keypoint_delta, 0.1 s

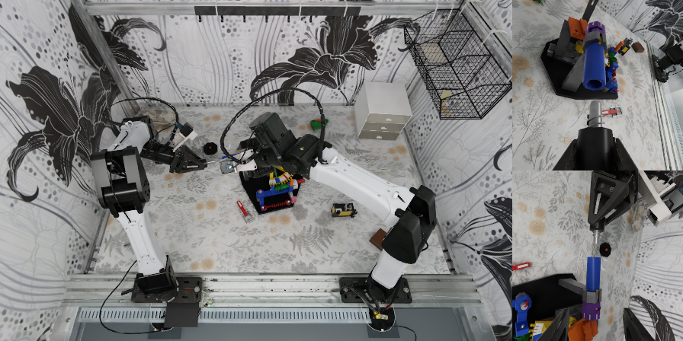R -40 650 436, -58 70 42, -22 -63 75, 49. L -185 751 478, 89 45 -4, 21 -50 -84, 27. Camera 903, -1 86 52, 100 1 0

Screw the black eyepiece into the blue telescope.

R500500500501503497499498504 L506503500496513526507485480
